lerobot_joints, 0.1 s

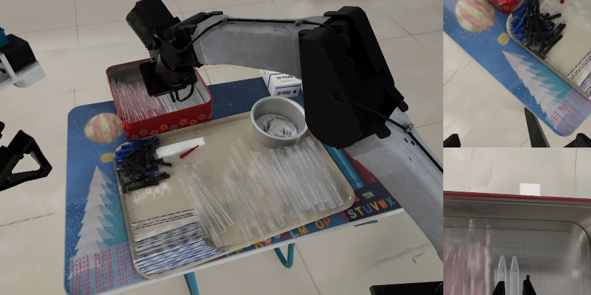R joints 45 153 132 -34 14 18, 484 118 33, 57 23 -79, 38 -92 0, 16. L joints 1 52 52 -70 14 34, 184 272 176, 34 -23 -91, -58 -82 -1, 94. Camera -72 42 491, 63 -7 -78, -7 -100 4
{"right_j1.pos": 45.1, "right_j2.pos": 152.6, "right_j3.pos": 132.4, "right_j4.pos": -34.1, "right_j5.pos": 14.1, "right_j6.pos": 17.8, "right_grip.pos": 17, "left_j1.pos": 1.3, "left_j2.pos": 51.8, "left_j3.pos": 52.0, "left_j4.pos": -70.2, "left_j5.pos": 14.2, "left_j6.pos": 33.6, "left_grip.pos": 99}

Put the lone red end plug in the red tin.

{"right_j1.pos": 45.7, "right_j2.pos": 146.8, "right_j3.pos": 132.5, "right_j4.pos": -39.5, "right_j5.pos": 14.4, "right_j6.pos": 18.5, "right_grip.pos": 17, "left_j1.pos": 1.3, "left_j2.pos": 51.8, "left_j3.pos": 52.0, "left_j4.pos": -70.2, "left_j5.pos": 14.2, "left_j6.pos": 33.6, "left_grip.pos": 100}
